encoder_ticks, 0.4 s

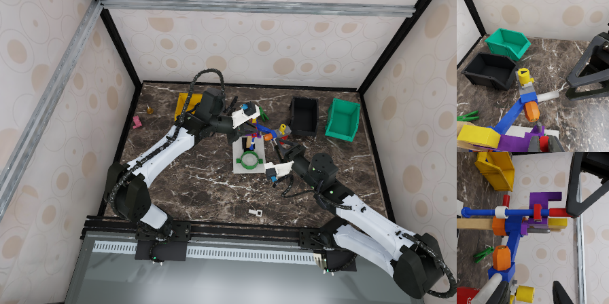R joints 38 51 24 18 -2 -88, 269 -97 240, 77 62 -15, 15 6 99, 36. L joints -33 87 74 -24 40 28, 301 -9 281, 18 -87 -45, -98 -19 -3, 9. Camera -156 48 978, 46 3 -89, 5 -100 0
2475,2627,2323,2251,2023,1046,36,1672,3032,2891,1774,2507,2368,9

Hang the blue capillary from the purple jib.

2475,2627,2323,2251,2023,1046,36,1673,3035,2893,1767,2517,2369,0
